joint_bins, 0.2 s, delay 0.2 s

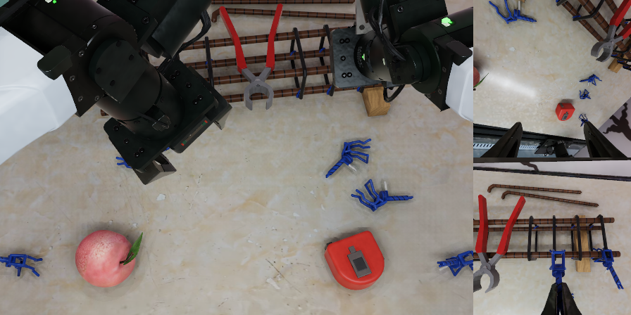R joints 22 100 81 -35 10 12, 437 -157 170, 62 6 -78, 11 -99 2, 7. L joints -38 101 98 -70 7 -76, 294 51 198, 17 -27 -95, 59 -75 32, 68. Camera 4 -2 710, 47 0 -88, -1 -100 -1

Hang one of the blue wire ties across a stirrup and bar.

128 129 128 128 128 128 0 128 128 128 128 128 128 184
